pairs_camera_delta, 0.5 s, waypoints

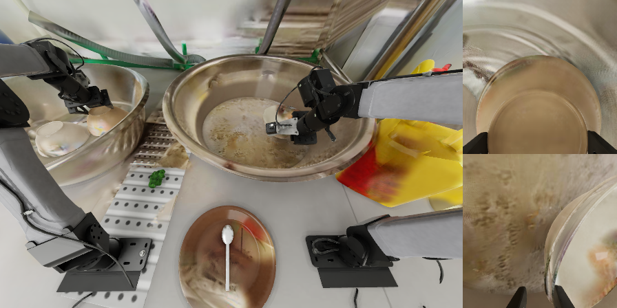R 220 -69 516, 0 14 99, -1 -99 14, 26. L -549 -189 594, -22 19 96, 90 -33 27, 87. Camera 462, 1 -60 -80

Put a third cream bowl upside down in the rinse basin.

R: position x=-3 y=-9 z=+7 rotation rx=+2.2 ry=-0.3 rz=+0.3 | L: position x=+3 y=+3 z=+11 rotation rx=+0.5 ry=-0.4 rz=-0.2 grip=-41
